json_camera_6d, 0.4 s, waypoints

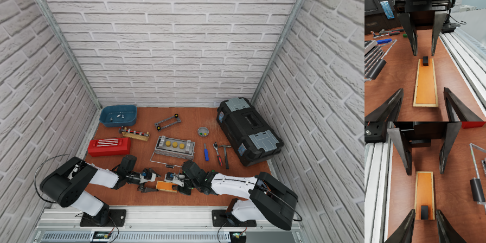R -38 323 809, -68 36 63, 14 -79 60, 37. L -128 320 827, 90 32 28, -13 83 -54, 62. Camera 886, 1 -64 -77
{"right": {"position": [-0.038, 0.323, 0.809], "rotation": [-0.717, -0.495, -0.491, 0.137, -0.790, 0.597], "gripper": 0.037}, "left": {"position": [-0.128, 0.320, 0.827], "rotation": [0.406, -0.452, -0.794, -0.131, 0.831, -0.540], "gripper": 0.062}}

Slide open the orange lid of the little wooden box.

{"right": {"position": [-0.036, 0.339, 0.826], "rotation": [-0.760, -0.489, -0.429, 0.135, -0.764, 0.631], "gripper": 0.036}, "left": {"position": [-0.130, 0.339, 0.846], "rotation": [0.453, -0.516, -0.727, -0.134, 0.767, -0.628], "gripper": 0.063}}
